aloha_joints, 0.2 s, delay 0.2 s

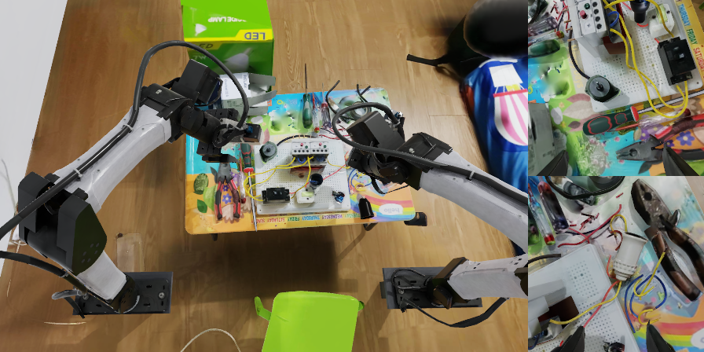R joints 39 89 65 -47 18 60, 296 -197 114, 43 -3 -90, -38 -91 -15, 46. L joints -29 105 87 -53 28 70, 325 100 144, 4 -55 -83, -97 19 -17, 73. Camera -10 52 854, 34 -2 -94, -2 -100 1
[-0.508, 1.831, 1.519, -0.925, 0.488, 1.221, 0.79, 0.672, 1.548, 1.129, -0.826, 0.308, 1.053, 0.50]

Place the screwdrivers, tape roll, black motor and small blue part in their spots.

[-0.371, 1.665, 1.349, -0.889, 0.561, 1.224, 0.81, 0.571, 1.700, 1.332, -0.832, 0.246, 0.852, 0.45]
